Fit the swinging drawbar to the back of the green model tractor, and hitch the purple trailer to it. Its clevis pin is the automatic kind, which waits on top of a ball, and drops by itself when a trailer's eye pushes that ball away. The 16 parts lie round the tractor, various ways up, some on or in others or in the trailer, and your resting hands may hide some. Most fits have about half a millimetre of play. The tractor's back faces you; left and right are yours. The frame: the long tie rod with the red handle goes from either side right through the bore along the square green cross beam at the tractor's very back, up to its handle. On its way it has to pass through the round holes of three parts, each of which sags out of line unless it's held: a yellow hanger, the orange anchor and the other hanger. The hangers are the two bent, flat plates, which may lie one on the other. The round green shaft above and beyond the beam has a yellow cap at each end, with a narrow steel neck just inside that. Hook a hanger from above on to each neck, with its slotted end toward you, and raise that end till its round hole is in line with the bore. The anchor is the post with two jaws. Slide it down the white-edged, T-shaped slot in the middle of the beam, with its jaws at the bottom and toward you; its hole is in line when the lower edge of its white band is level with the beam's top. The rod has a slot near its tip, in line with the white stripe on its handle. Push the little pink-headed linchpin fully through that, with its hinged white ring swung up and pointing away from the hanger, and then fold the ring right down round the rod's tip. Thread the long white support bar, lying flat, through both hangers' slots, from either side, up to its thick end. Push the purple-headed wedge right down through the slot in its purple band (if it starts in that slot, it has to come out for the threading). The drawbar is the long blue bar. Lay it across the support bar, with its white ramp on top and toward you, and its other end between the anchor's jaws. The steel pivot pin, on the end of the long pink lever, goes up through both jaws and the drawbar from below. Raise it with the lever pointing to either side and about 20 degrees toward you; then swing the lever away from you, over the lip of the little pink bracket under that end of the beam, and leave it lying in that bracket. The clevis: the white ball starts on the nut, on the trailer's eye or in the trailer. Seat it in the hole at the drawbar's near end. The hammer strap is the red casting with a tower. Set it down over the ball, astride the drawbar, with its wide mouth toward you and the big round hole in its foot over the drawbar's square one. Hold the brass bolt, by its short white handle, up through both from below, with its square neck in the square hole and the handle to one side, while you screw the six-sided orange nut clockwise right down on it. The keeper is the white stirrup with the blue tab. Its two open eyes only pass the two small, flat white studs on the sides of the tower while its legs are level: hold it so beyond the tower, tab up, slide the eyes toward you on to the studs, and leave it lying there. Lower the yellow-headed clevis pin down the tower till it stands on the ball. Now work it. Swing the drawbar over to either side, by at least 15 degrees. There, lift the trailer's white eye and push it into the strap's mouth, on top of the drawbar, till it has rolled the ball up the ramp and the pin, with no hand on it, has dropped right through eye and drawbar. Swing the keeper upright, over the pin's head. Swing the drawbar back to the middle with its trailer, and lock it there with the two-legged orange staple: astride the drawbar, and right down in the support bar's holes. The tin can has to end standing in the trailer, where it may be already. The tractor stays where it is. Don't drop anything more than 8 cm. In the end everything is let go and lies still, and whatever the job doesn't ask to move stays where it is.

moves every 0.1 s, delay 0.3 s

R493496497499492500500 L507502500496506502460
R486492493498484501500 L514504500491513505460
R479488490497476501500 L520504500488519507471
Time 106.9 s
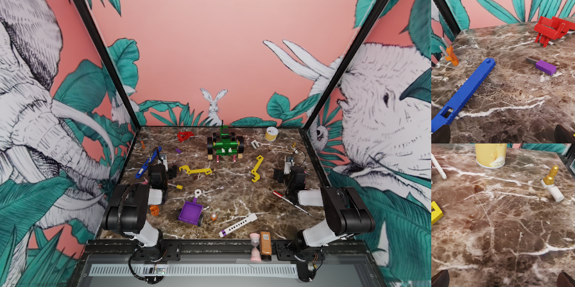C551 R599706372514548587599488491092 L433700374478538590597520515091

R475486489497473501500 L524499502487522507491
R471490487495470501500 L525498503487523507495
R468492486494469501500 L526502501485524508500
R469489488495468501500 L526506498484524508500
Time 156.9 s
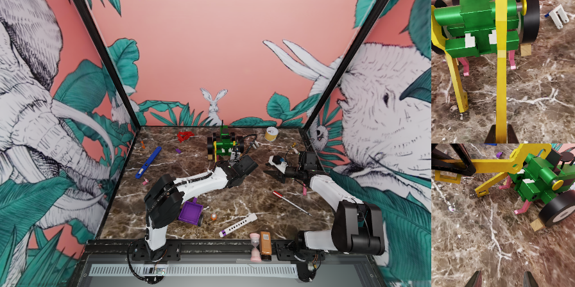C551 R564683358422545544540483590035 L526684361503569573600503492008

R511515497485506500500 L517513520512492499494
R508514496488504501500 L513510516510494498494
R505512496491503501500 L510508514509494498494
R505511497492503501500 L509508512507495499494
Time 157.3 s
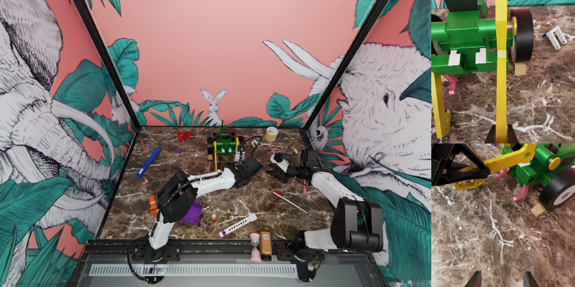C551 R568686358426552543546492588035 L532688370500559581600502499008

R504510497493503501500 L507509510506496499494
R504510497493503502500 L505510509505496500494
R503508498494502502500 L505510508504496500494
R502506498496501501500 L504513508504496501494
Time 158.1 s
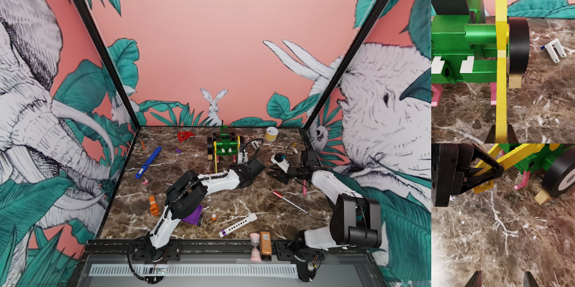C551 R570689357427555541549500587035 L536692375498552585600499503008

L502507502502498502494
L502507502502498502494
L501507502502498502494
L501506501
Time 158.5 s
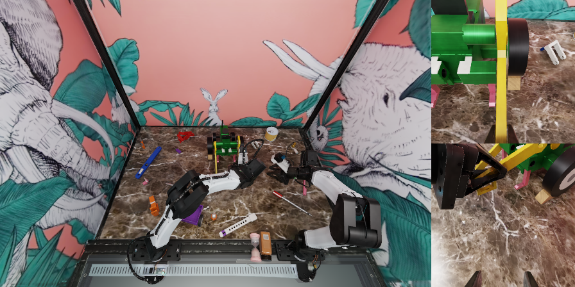C551 R570689357427555540549501587036 L536693375498551586600498504008

L500503501
hold
hold
hold
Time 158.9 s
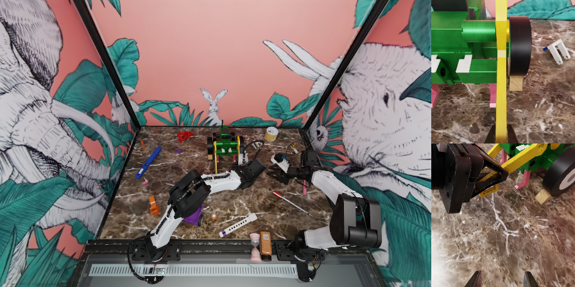C551 R570689357427555540549501587036 L536695376495550586600500506008

hold
hold
hold
L501504498
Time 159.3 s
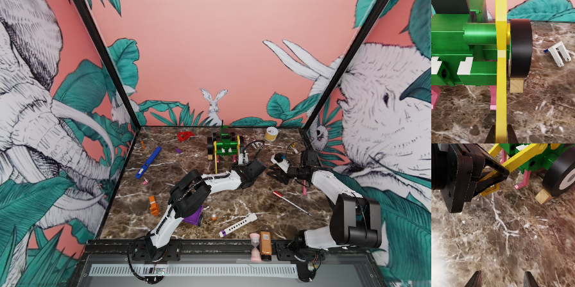C551 R570689357427555540549501587036 L536694377494549587600500506008

L503508496501501500494
L503511496
L502515495
L498516495
L495514496499500503494
L494511497499500503494
L494509498
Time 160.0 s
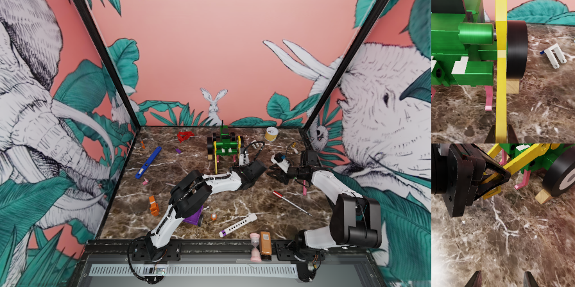C551 R570689357427555540549501587036 L537695377496548588600498506008

L493510498498500503494
L492510498498500503494
L493512498498500503494
L494515497498501503494
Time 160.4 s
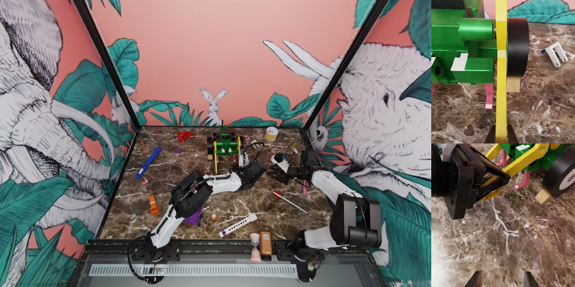C551 R570689357427555540549501587036 L537696376496547588600498506008

L495517497498501502494
L495519497498501503494
L496518497498501503494
L497518498498501502494
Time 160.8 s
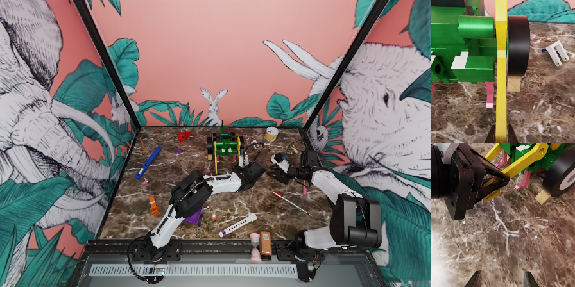C551 R570689357427555540549501587036 L537696376496547588600498506008

L497518498497501502494
L497517497497501502494
L497516497497501502494
L496515497497501502494
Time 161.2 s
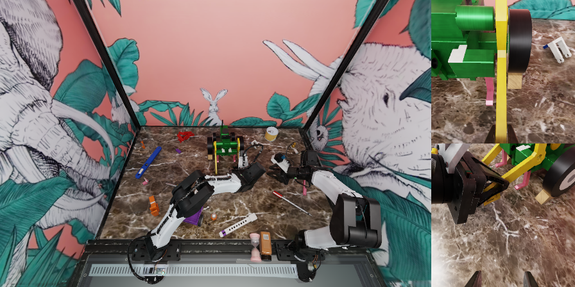C551 R569689357427555540549501587036 L537699376496547588600498506008

L496515497497501503494
L496515496497501503494
L496515496497501503494
L496515496496501503494
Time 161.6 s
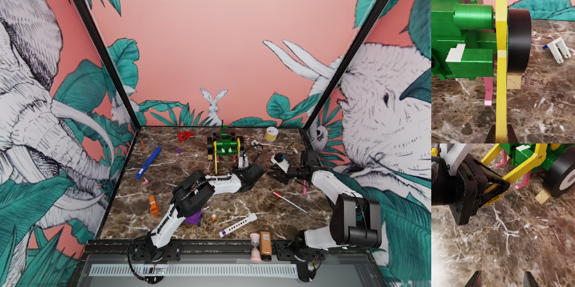C551 R569689357427555540549501587036 L537699376496547588600497506008

L495515496496501504494
L495514496496501504494
L496514496496501504494
L496513497496501504494
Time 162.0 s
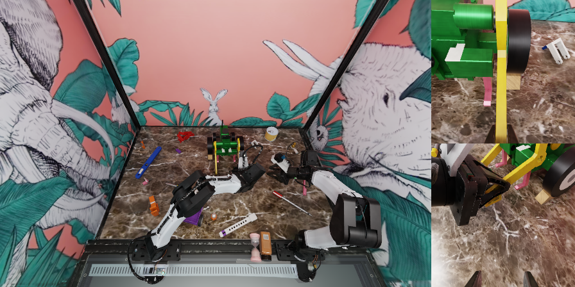C551 R569689357427555540549501587036 L537699377496546589600496506008

L497511497496501503494
L496511498496501503494
L496511498496501503494
L496511498497501503494
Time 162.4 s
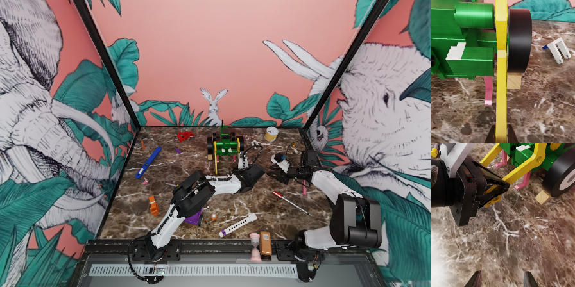C551 R570689357427555540549501587036 L537700376496546589600497506008

L497510498497501503494
L497510498497501503494
L497510497497501502494
L498509497497501502494
L498508497497500502494
L498507497
L499506496
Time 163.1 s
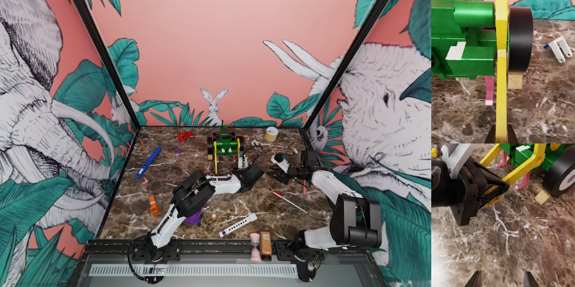C551 R570689357427555540549501587036 L537700377496546588600498506008

L503497498
L503491497
L502492498
L501492499
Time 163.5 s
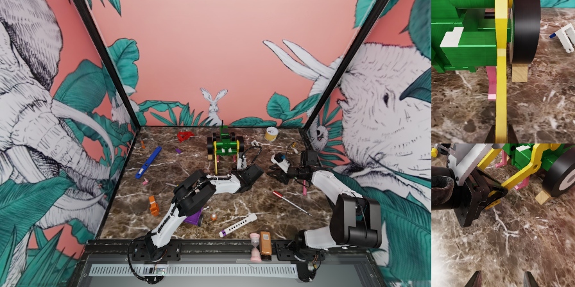C551 R570689357427555540549501587036 L536704377495550587600501505008

L500492499
L501493499
L501493499
L501493499
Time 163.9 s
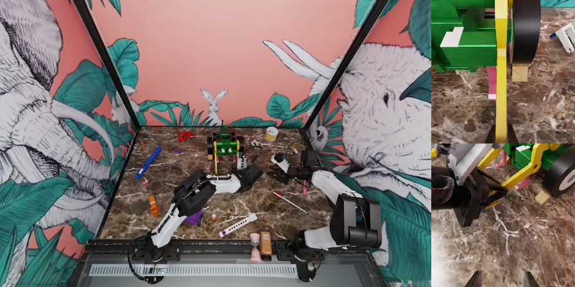C551 R570689357427555540549501587036 L536704376495550586600501506008

R512504491496501494507 L501493500
R524508481493502488507 L501493499
R524509481492502487500 L501493500
R524510479490501483500 L501493500
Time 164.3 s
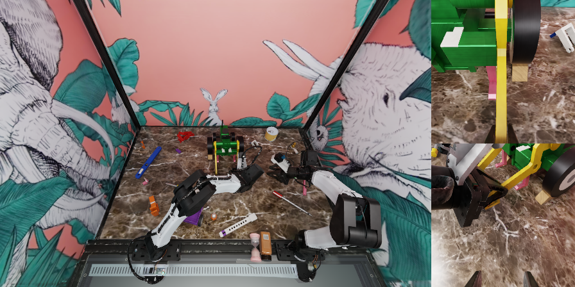C551 R570689357427555540549501587037 L536704376495550586600501506008

R523513478488500480500 L501493500
R526515476486501477500 L501493499
R526516475484501475500 L501493499
R525516476483501475500 L500493500
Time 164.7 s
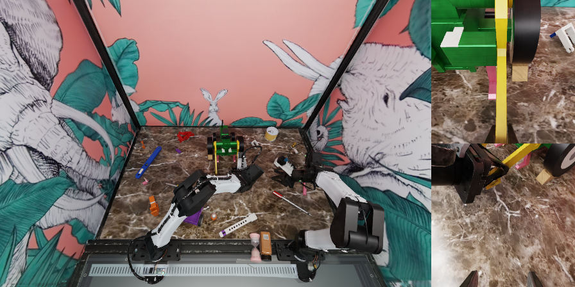C551 R576691352434565538551501586042 L536704376495551586600501506008

R523516477483502474500 L501493500
R520516478483502474500 L501493499
R517516479483502474500 L501493500
R516514482483503473500 L501493500
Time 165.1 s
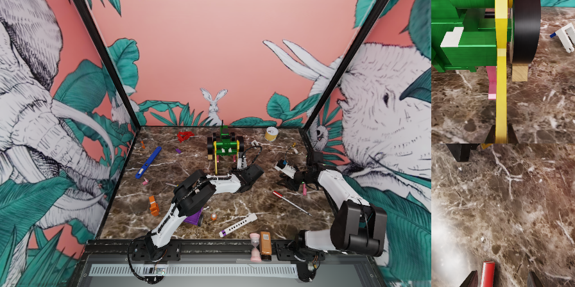C551 R583695347450581531553500585042 L536704376495551586600501506008

R515514485483504473500 L501493500
R513515487482505473500 L501493500
R511516488482506473500 L501493500
R509514490482506473500 L501493500
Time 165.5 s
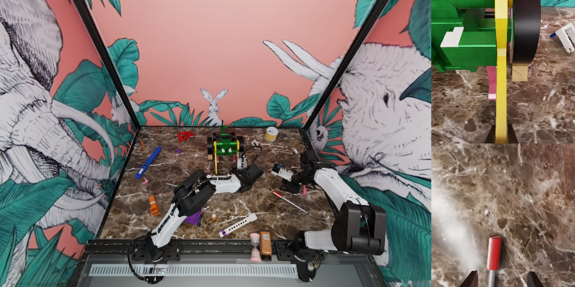C551 R586699342470593519552499585042 L536704376495551586600501506008

R507512492484506473500 L501493500
R508507494488505478500 L501493500
R506505494490505482500 L501493500
R505503495492504485500 L501493499
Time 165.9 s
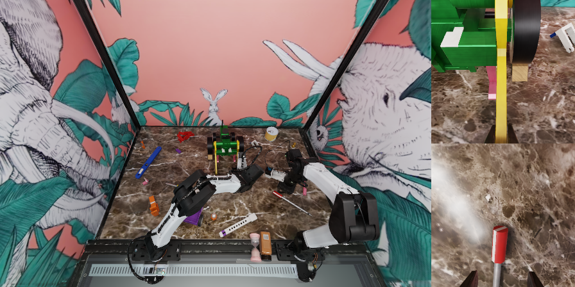C551 R585704339492600505553500584042 L536704376495551586600501506008

R502503497492503486500 L501493500
R500503497492502486500 L501493500
R500503497492502486500 L501493500
R501502497492502487500 L500493500
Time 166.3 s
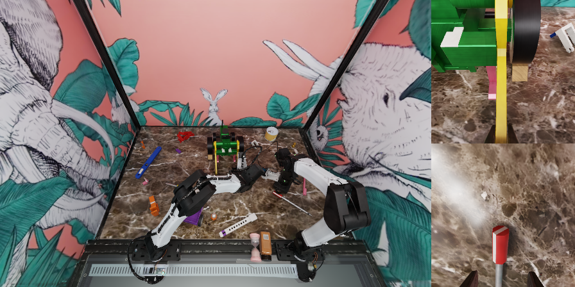C551 R585706339505600498556499583042 L536704376495551586600501506008

R504500496494502490500 L501493500
R506499495495501492500 L501493500
R506498494496501493500 L501493500
R506498495496500494500 L501493500
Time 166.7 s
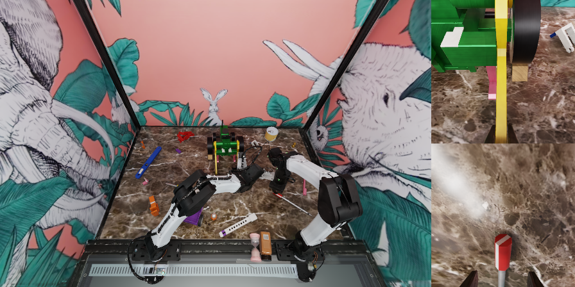C551 R583708340512599493557499582042 L536704376495551586600501506008

R505498495496500494500 L501493500
R504499496496499495500 L501493500
R503500497497499496500 L501493500
R502500498 L501493500
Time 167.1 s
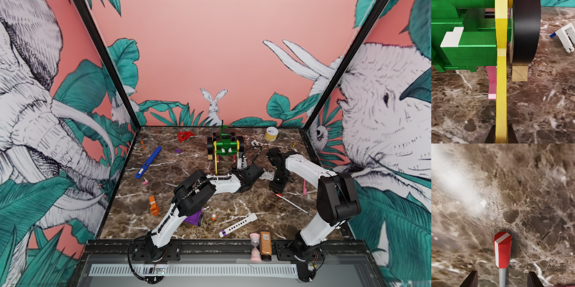C551 R583707340515599492558498581042 L536704376495551586600501506008

L501493500
L501493500
L501493500
L501493500
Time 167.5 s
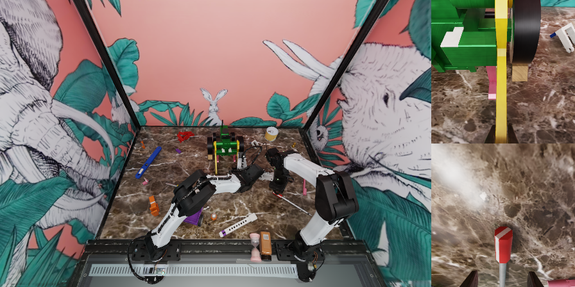C551 R584707339519598489558498582042 L536704376495551586600501506008

L501493500
R501509499500501501500 L501493500
R503515499500502501500 L501493500
R504519498 L501493500
R504519497499503501500 L501493500
R503517498 L501493499
R503515500 L501493500
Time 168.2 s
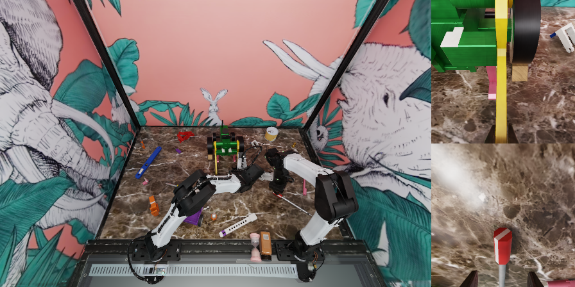C551 R584708339520597489558498582042 L536704376495551586600501506008

R504515499 L501493500
R504515498 L501493500
R504515498 L501494500
R504515498 L501493500
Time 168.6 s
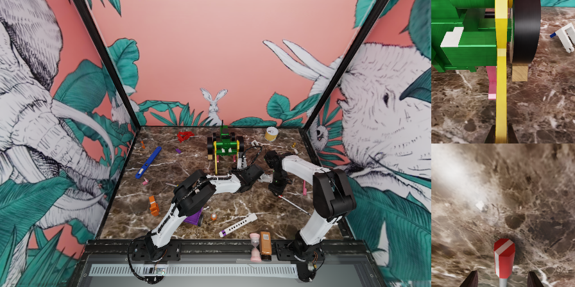C551 R585712338520597488558499581042 L536704376495551586600501506008

R504512499 L501493500
R503510499 L501493500
R503507499 L501493500
R503506498 L501493500
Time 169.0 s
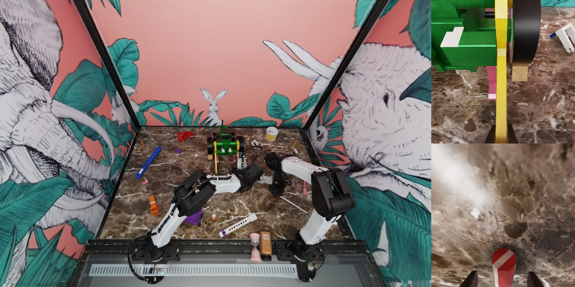C551 R585715338520597488558499581042 L536704376495551586600501506008

R503506497 L501493500
R503506497 L501493500
R502505497 L500493500
R501502499 L501493500
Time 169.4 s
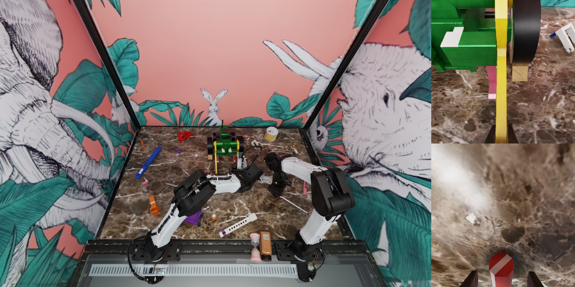C551 R585716338519597488559498581042 L536704376495551586600501506008

L501493500
L501493499
L501493500
L501493500
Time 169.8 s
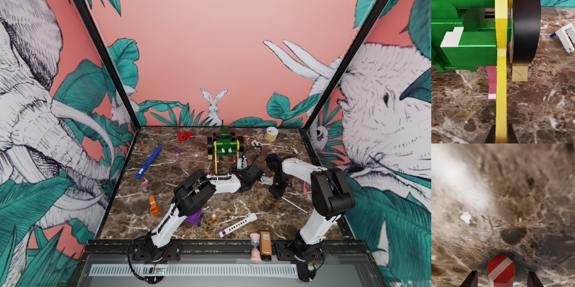C551 R586717338519597488560498580042 L536704376495551586600501506008

L500493500
L501493500
R500500499500500500460 L501493500
R500500500500500500460 L501493500
R500500500500500500479 L501493500
R500500500500500500483 L501493500
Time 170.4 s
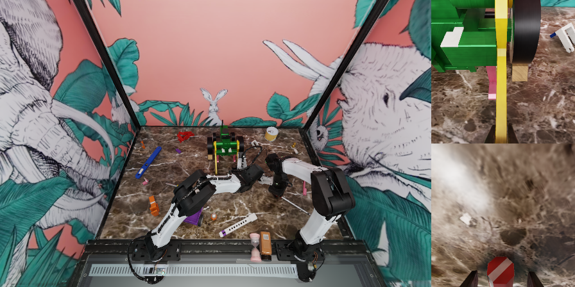C551 R586717338519597488560499580032 L536704376495551586600501506008

R500500500500500500483 L501493500
R500500500500500500483 L501493500
L500493500
L501493500
L501493499
L501493500
L501493500
L500494500
L500494500
L501493499
L501493500
L501494500
L501493500
L501493500
L501493500
R500487500 L501493500
R500475500 L501493500
R500462504501504504490 L501493499
R499452510503508507490 L501493500
R500456514505513512490 L501493500
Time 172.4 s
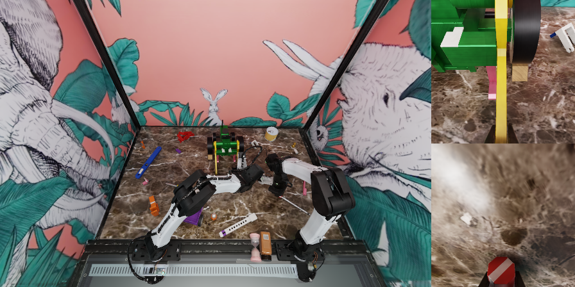C551 R586717337519597487560499580018 L536704376495551586600501506008

R499465513504515515490 L501493500
R498474512503517517490 L501493500
R495477514504518518490 L501493499
R493477517505519519490 L501493500
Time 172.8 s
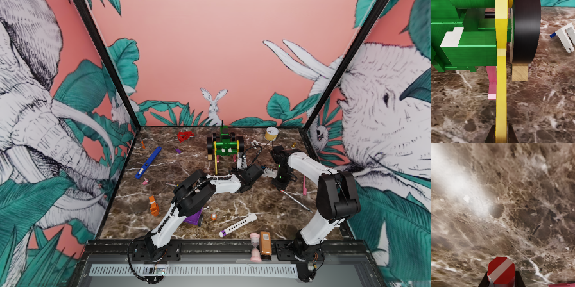C551 R586706342510599490566501575018 L536704376495551586600501506008

R492477519506520519490 L501493500
R492478521507520520490 L500493500
R491478522507520520490 L501493500
R491479524508520520490 L501493500
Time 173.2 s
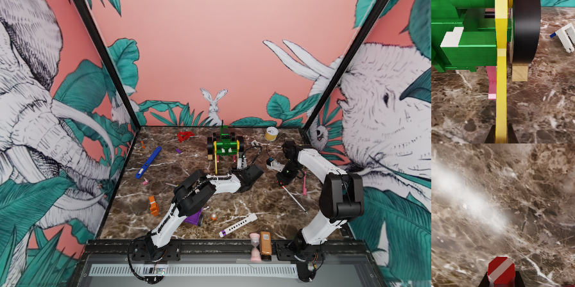C551 R587702346492599492578511562018 L536704376495551586600501506008

R491478528509520520490 L501493500
R492478530510520520490 L501493500
R493478531511521521490 L501493500
R493478532511521521490 L501493500
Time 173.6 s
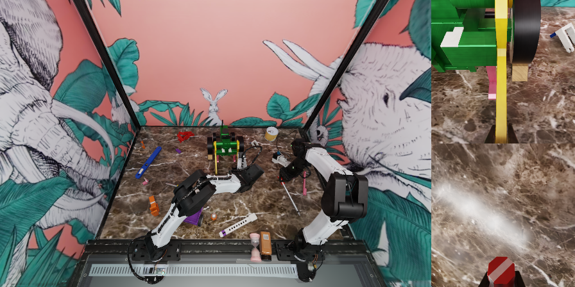C551 R587699350474596498585524546018 L536704376495551586600501506008

R493479532511521521490 L501493500
R492481530510520521490 L501493500
R492482528510520521490 L501493500
R493481529510520521490 L501493500
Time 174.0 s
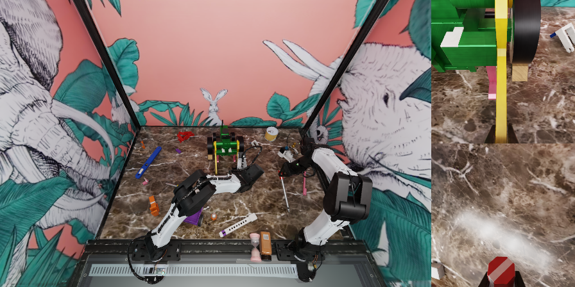C551 R587696356458590511588537530018 L536704376495551586600501506008

R494480530511521521490 L501493500
R495479532512521521490 L501493500
R496479532512521521490 L501493500
R497478534513521521490 L501493500
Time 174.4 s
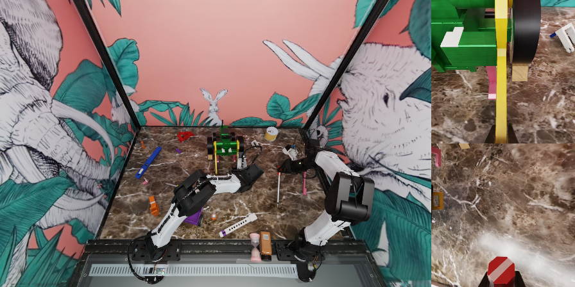C551 R586696362446581524584552514018 L536704376495551586600501506008

R498477535513520521490 L501493500
R498476535514520521490 L501494500
R499474537515520520490 L501493500
R499474537515520520490 L501493500
